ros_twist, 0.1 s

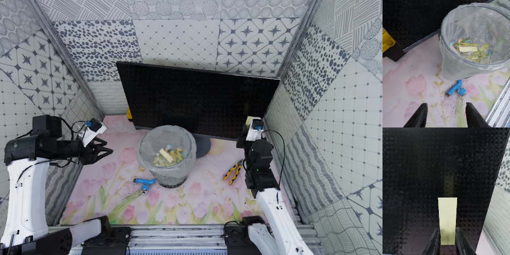R 347 -304 337, 100 -9 -4, -9 -100 0, 18. L 247 255 344, 48 -55 -69, -75 -67 1, 45. Camera -103 -76 888, 63 1 -77, 0 -100 -2

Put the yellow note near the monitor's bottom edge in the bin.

right_twist: {linear: {x: -0.024, y: 0.152, z: 0.023}, angular: {x: -0.08, y: 0.46, z: 0.38}}
right_gripper: {position: 0.014}
left_twist: {linear: {x: 0.000, y: 0.000, z: 0.000}, angular: {x: 0.00, y: 0.00, z: 0.00}}
left_gripper: {position: 0.045}
